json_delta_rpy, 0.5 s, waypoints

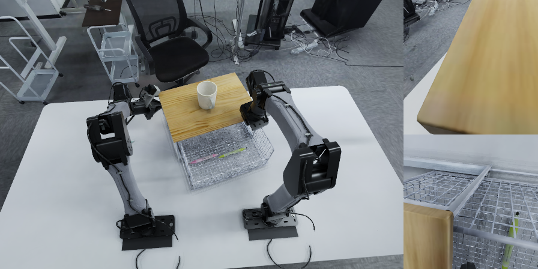R 329 -181 168, 24 3 -97, -91 -33 -24, 0. L 501 175 105, 43 -80 -42, -89 -46 -2, 6. Camera -127 26 854, 52 -2 -85, -7 -100 -1

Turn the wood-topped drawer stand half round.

{"right": {"position": {"x": 58.6, "y": -14.5, "z": 3.0}, "rotation": {"roll": -8.3, "pitch": -1.3, "yaw": 23.2}}, "left": {"position": {"x": -131.7, "y": 5.3, "z": 0.1}, "rotation": {"roll": -1.3, "pitch": 1.2, "yaw": -5.5}, "grip": 0.02}}
